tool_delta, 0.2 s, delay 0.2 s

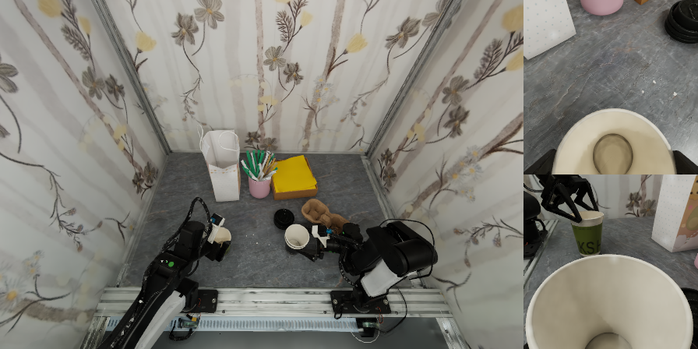R 155 790 320, -97 13 20, 20 1 98, 82. L -151 769 320, 38 69 61, 85 0 -52, 88. Camera 883, 1 78 63, 100 -1 0

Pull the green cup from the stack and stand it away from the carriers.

R500500500500500500497 L502502500499501500496
